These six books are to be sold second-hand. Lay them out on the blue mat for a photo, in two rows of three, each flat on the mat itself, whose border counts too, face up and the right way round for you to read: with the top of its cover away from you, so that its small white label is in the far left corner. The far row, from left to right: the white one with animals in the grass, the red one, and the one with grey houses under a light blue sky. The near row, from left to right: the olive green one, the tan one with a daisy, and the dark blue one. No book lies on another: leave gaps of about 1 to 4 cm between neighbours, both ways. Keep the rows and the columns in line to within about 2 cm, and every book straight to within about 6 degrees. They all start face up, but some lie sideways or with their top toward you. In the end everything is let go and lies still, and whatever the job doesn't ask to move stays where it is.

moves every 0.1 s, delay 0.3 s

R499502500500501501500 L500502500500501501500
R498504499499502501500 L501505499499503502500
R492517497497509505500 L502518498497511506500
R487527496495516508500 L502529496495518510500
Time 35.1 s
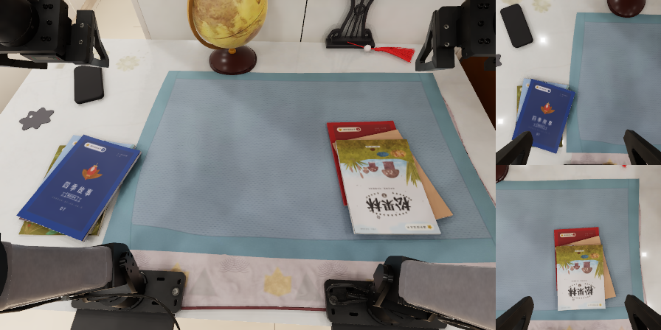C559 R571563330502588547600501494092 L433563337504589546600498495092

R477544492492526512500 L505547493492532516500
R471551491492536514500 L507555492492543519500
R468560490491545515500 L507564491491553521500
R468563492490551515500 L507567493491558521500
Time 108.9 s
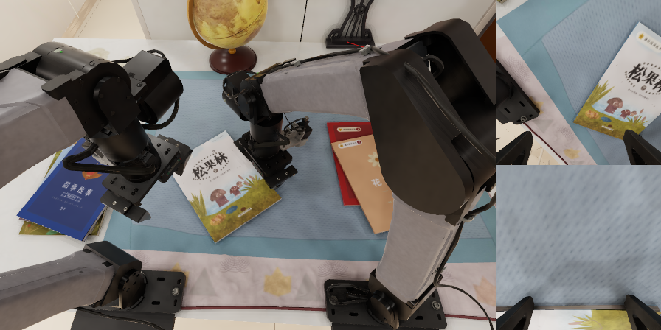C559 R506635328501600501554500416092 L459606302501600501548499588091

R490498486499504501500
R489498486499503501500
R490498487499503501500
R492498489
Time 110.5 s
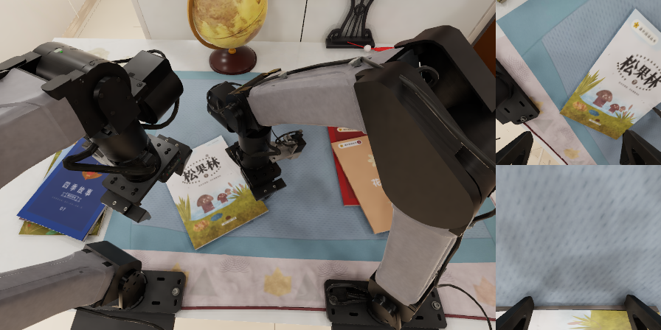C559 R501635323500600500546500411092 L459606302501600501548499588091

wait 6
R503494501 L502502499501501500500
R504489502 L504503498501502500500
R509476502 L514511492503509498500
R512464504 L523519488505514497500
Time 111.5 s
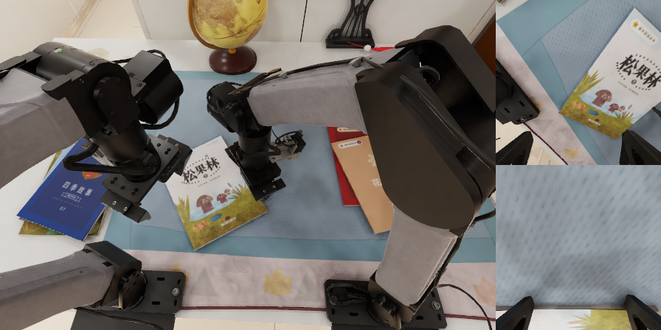C559 R500635322499600500546500411092 L459606302501600501549499587091

R524458505500503500500 L537530481507521494500
R537459504500506499500 L548536479509526492500
R561474500498510498500 L553536480505527494500
R575487497498512497500 L556533484502525497500
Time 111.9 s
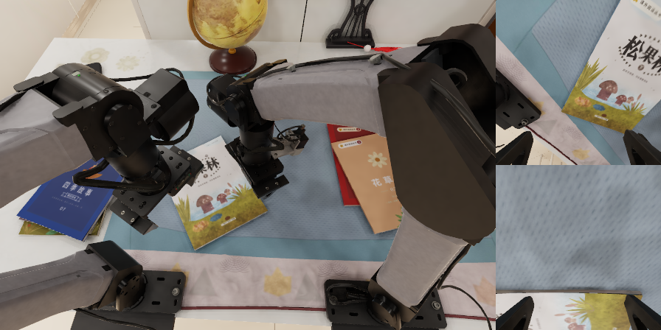C559 R501626322497600501547502412092 L465611297503600503564496577091

R586494493496513496500 L548523492501518499500
R588492492496512496500 L537519494500513501500
R580488494497510497500 L523514499500505501500
R573487492497507498500 L515512502500501501500
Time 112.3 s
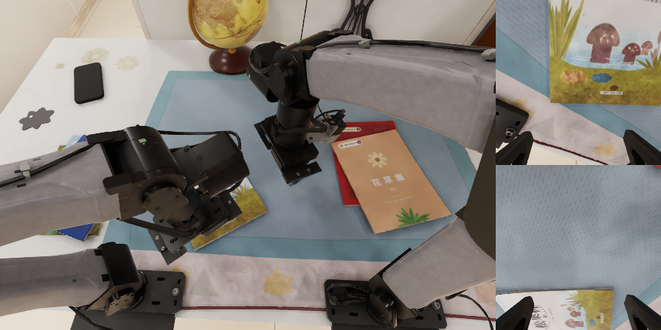C559 R522618323497600502534503406092 L480623288505600502586495550091

R554491491497504498500 L509512504499499501500
R539496491496501498500 L506512504499499502500
R521501492496499498500 L504512503
R512502494496498498500 L502514502
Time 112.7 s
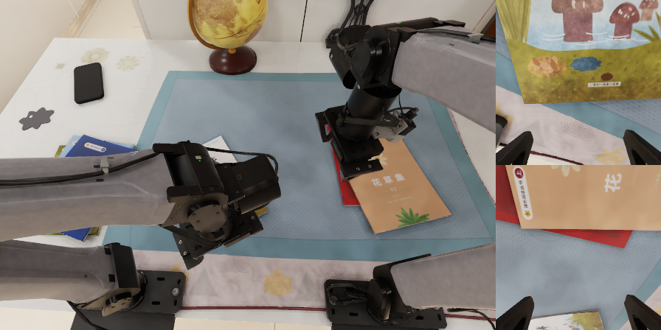C559 R546612322497600504519504402092 L485628287503600501589497545091

R508503496497499498500 L500512501
R507503497497500499500 L499511501
R507503498498501499500 L499508501
R507503498498502499500 L499506500
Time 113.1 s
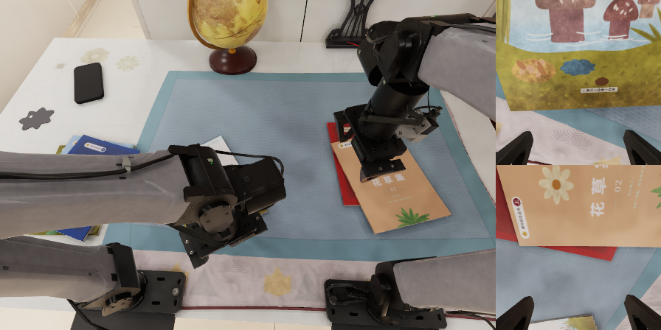C559 R550612321498600502521503402092 L486630287502600501589498545091

R506503498 L498505500
R504502498 L498505500
R502502498 L497505500
R502502499 L497505500
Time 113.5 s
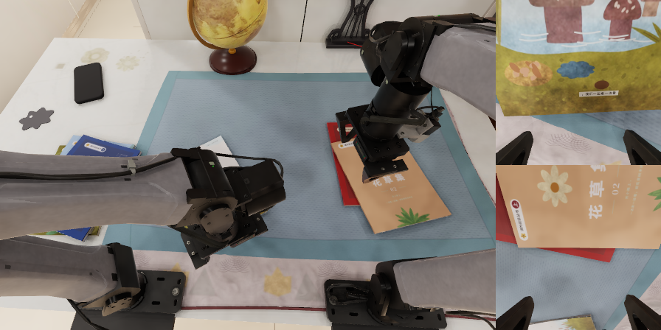C559 R551612321498600502521502402092 L486631287503600501589497545091

R502502500 L497504500
R501502500 L498502500
R501502500
R501502500
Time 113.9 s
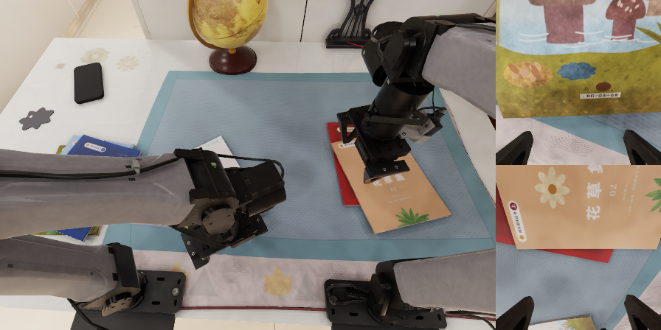C559 R551612320498600501520502402092 L486632287502600500589498545091

R501502500
hold
hold
hold
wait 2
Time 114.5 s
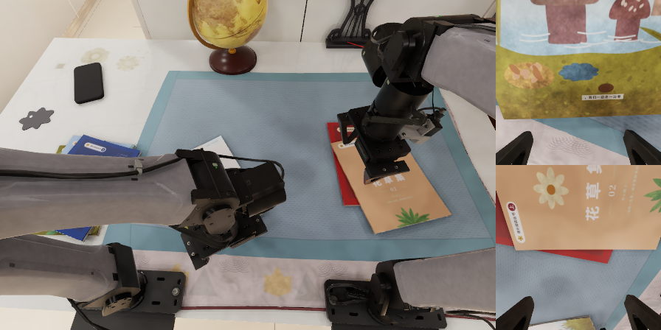C559 R551612320498600500520501402092 L486632287501600500589499545091

L500502500
L500505500
L500505500
L501503500
L502500501
L502499501
hold
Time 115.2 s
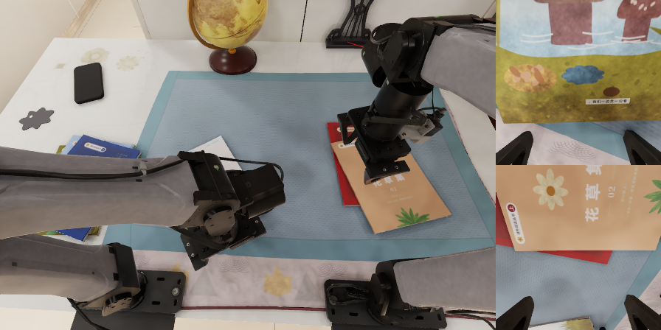C559 R551612320499600500520501402092 L485634287500600500589500546091

hold
L500499502
L499499504
L498499506
L497498507
L496498508
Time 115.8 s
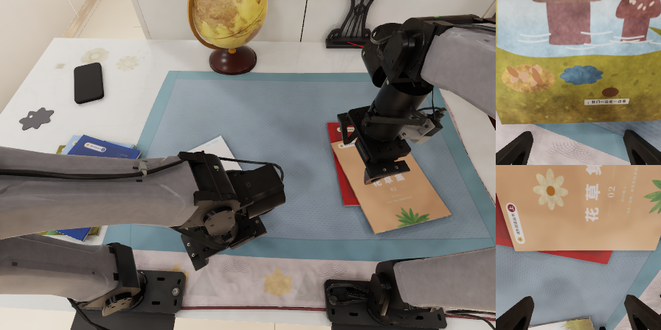C559 R551612320499600500520501402092 L486634287501600500589499546091

L496498508501503499500
L495498508501504499500
L494498508501505499500
L491498512501505499500
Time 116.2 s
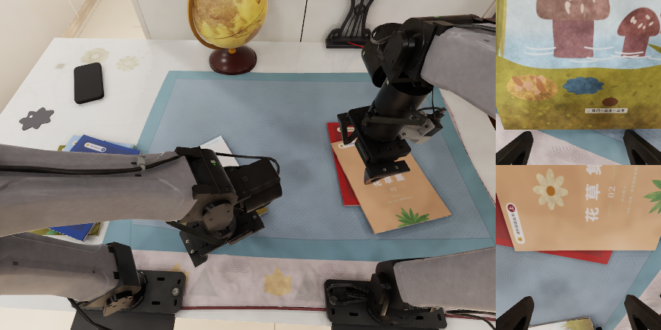C559 R551612320499600500520501402092 L485634289501600500588499548091

L489498514501506500500
L487498517502507500500
L486497518502508500500
L485497520502509500500
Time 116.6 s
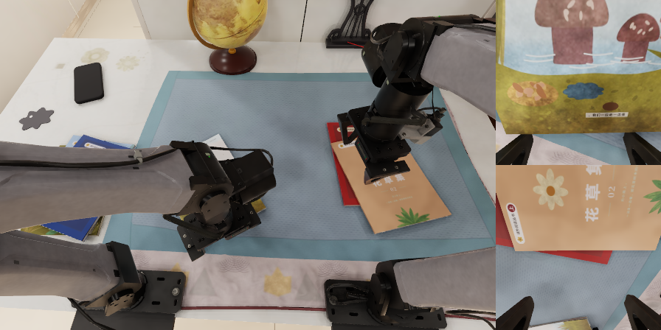C559 R551612320499600500520501402092 L483634292501600499588499547091

L485497520502509500500
L485497520502510500500
L486497520502510500500
L486497521502511500500
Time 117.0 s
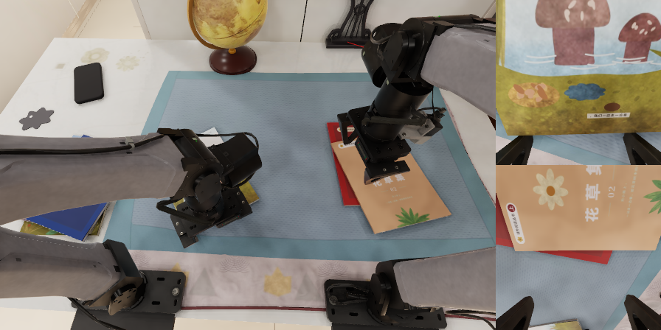C559 R551612320499600500520501402092 L478634298502600499589499546091

L487497522502511500500
L488497523503511501500
L490496524503511501500
L489496526504512501500
